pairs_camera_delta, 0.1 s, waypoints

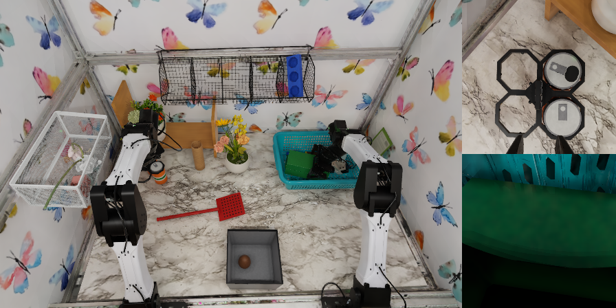R 330 52 1061, -36 43 83, -25 81 -53, 90. L -310 18 937, -32 30 90, 74 -51 44, 27. Camera 886, -1 -65 -76

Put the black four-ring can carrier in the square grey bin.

R: position x=+0 y=+0 z=+0 grip=-1 | L: position x=-7 y=+11 z=+25 rotation rx=-0.1 ry=-0.1 rz=-0.3 grip=+1
